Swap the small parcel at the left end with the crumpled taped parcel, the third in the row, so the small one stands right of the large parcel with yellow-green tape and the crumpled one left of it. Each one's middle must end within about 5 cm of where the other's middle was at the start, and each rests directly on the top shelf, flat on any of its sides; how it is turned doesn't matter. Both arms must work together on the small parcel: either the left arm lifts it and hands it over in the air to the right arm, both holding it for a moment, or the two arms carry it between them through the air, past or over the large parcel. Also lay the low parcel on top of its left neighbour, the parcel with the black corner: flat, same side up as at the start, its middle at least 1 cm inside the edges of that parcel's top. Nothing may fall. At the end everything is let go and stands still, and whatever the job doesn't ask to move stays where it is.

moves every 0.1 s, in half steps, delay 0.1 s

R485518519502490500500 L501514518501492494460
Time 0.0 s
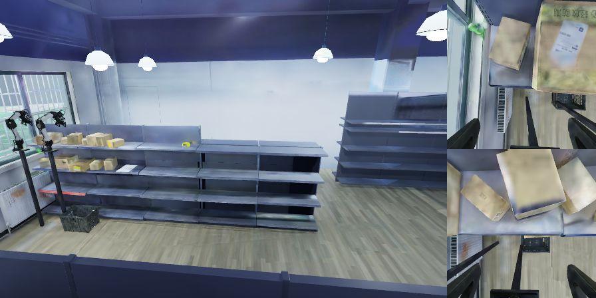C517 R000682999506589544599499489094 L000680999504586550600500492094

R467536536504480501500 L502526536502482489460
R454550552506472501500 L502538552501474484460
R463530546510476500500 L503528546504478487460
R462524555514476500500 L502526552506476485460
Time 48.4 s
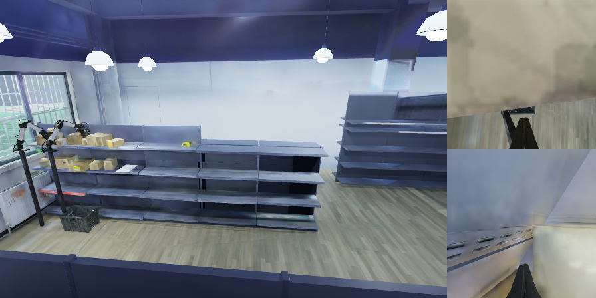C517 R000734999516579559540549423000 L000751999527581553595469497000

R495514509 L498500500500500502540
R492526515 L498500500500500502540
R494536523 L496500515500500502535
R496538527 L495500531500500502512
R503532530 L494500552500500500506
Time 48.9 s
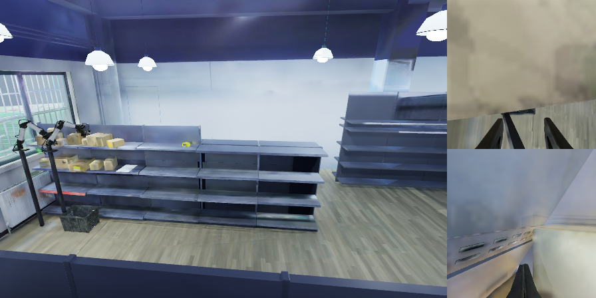C517 R000740999515580558541548423000 L000751999526581553595470498049

R507528529 L500500561
R507518517 L510498563
R503512508 L517496566498506498500
R502510489 L523492571499506496500
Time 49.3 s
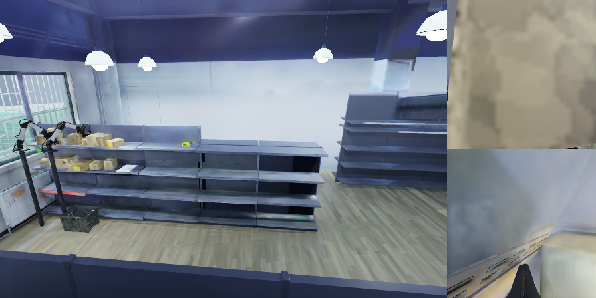C517 R000742999515579559541549423000 L000752999523581554596472500050

R504512477 L524490573499506494500
R506514463 L522492572499506494500
R504514451 L522490572499508494500
R504510437 L522490547499508494500
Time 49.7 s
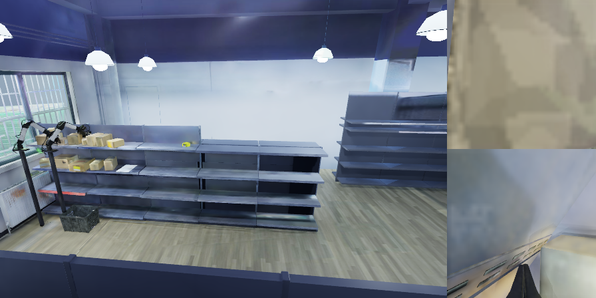C517 R000743999517577562542551425000 L000752999522582553596473501050

R508512422493502505500 L522488525499508494500
R512514411489504508500 L525488504499508492500
R513516407487504508500 L526490500499506492500
R510520421485504508500 L523474476499506492500
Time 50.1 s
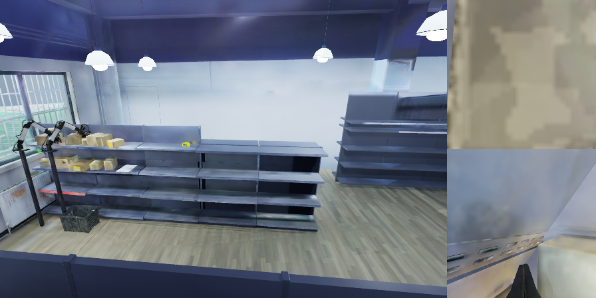C517 R000741999517574565543554427000 L000752999523582553596473500050

R506522434485504508500 L519458454499506492500
R494518460483504507500 L498434452501500496500
R485512480483504507500 L478410451502496500500
R484508488483504507500 L466406465504492499500
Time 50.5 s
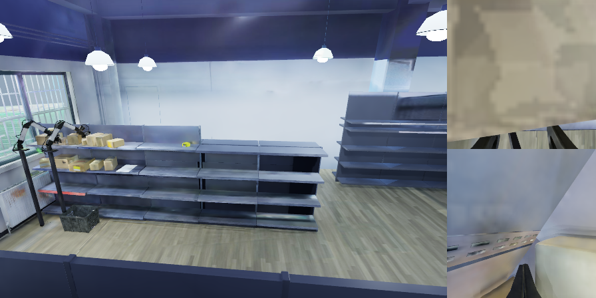C517 R000741999516574565543554427000 L000748999524582552596473498050

R486510486485506506500 L449404482505486503500
R488516486487504506500 L440412489505484507500
R487522482487504508500 L434410490504482512500
R489520482489504508500 L435396500506482509500
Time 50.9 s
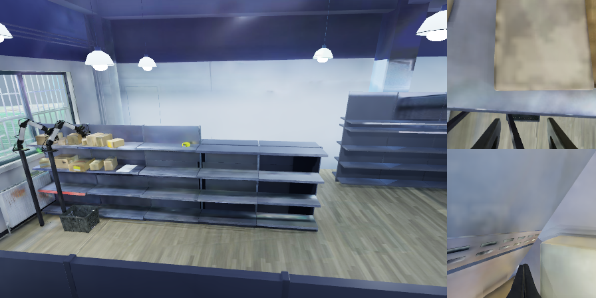C517 R000740999517576563543552426000 L000739999520582554597475501050

R491518483489504508500 L436386508507482507500
R491514483491504506500 L433386509507480507500
R494512487493504505500 L438412508507482507500
R494510489495504505500 L437418510506482509500
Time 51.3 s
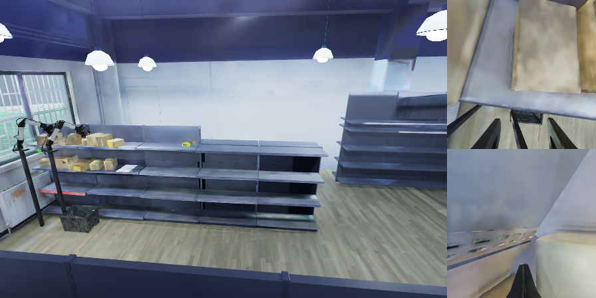C517 R000741999516577561542551425000 L000726999514581557597479506050

R496510488495504505500 L433418511506482509500
R496508490494502503500 L428404518506480509500
R497506492 L437414512507484505500
R499506492 L433412513507484507500
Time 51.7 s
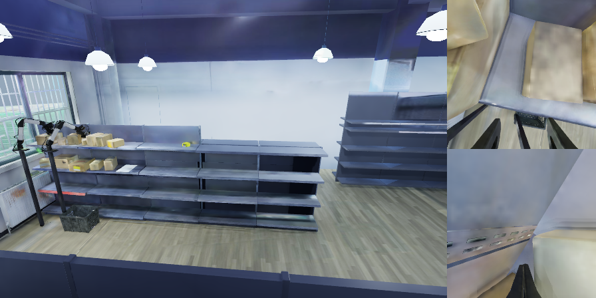C517 R000742999516578560540551424000 L000716999506581559598483513050

R499504494 L429414513506482509500
R499504494 L424404520506480511500
R499504496 L435420514506484509500
R501504496 L432432515504484512500
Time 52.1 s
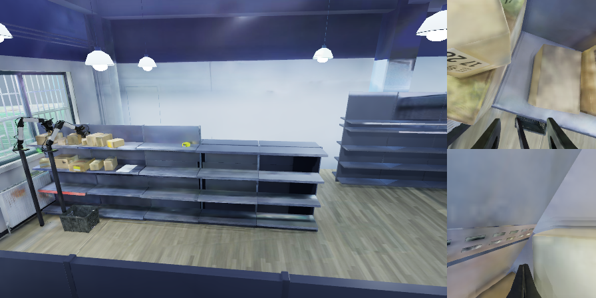C517 R000742999516579560540550423000 L000706999501579561597485519050

R501502496 L428440518502482514500
L422430529503480516500
L422440545503476518500
L427466548499476520500
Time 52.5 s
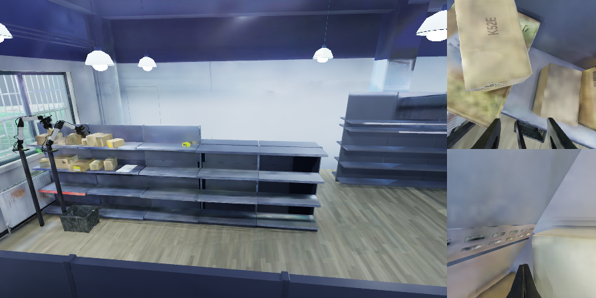C517 R000742999516579560540550423000 L000695999495578563595485527050

L432486545496480523500
L446494529495486521500
L459498523497488517500
L469500519496490515500
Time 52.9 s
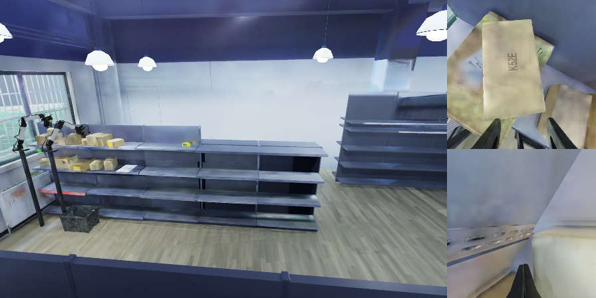C517 R000742999516579560540550423000 L000693999484577562593490537050

L473504521496490515500
L473504519496490513500
L474504512496492513500
L475500510498492511500
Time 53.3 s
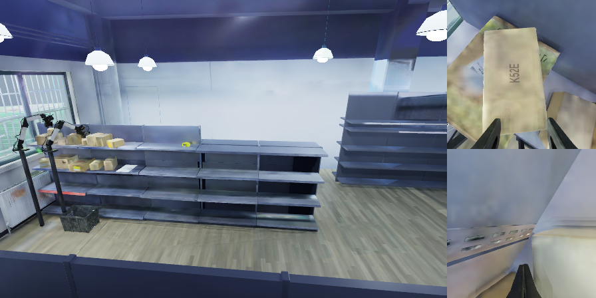C517 R000742999516579560540550423000 L000694999479577560591494541050

L477498508498492511500
L477500510498492511500
L477500510498492511500
L478500503498494511500
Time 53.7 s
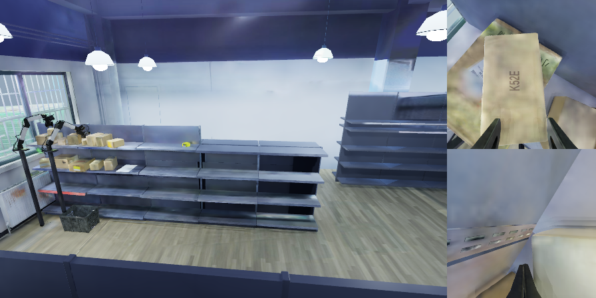C517 R000742999516579560540550423000 L000695999476577559590495543050

L480498499499494508500
L483496493499496508500
L483496493499496508500
L483496493499496508500
L485496492499496508500
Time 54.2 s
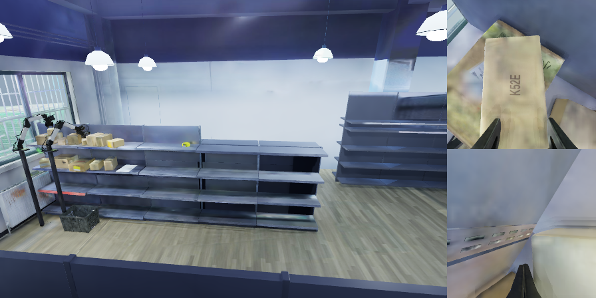C517 R000742999516579560540550423000 L000695999475577558590496544050

L487496494499496506500
L491496497
L496498499
hold
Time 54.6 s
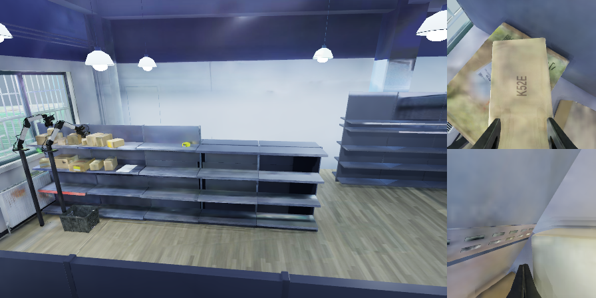C517 R000742999516579560540550423000 L000694999472577558590499545050

hold
hold
hold
hold
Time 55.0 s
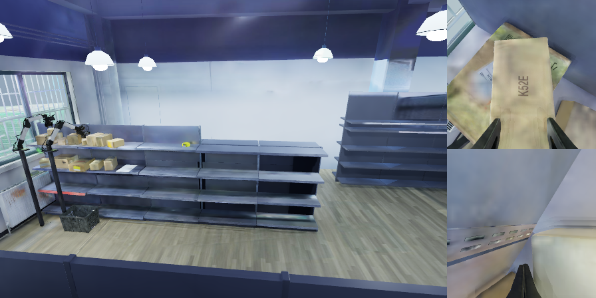C517 R000742999516579560540550423000 L000694999471577557589499545050

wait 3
R501502508
R503504518498502500500
R512508524496502501500
R523512531494504503500
R532516535496506503500
R536516535496506501500
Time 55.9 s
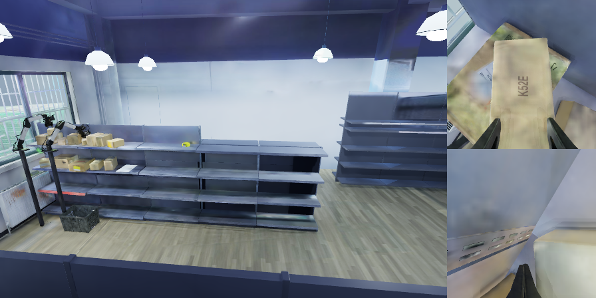C517 R000742999515581556539547421000 L000694999471577557589499545050

R530516513496508501500
R527516494494510499500
R528514471491512497500
R530514457487516496500
